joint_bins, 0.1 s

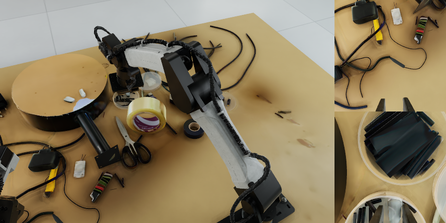R joints 13 144 122 -47 9 22, 561 -207 23, 38 -8 -92, -18 -98 1, 21. L joints -39 58 53 -55 -2 -3, 199 157 185, 41 -30 -86, -57 -82 1, 21. Camera -115 3 691, 58 -32 -75, -48 -88 1

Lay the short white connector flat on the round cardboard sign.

128 128 126 130 128 128 54 128 128 128 128 128 128 56
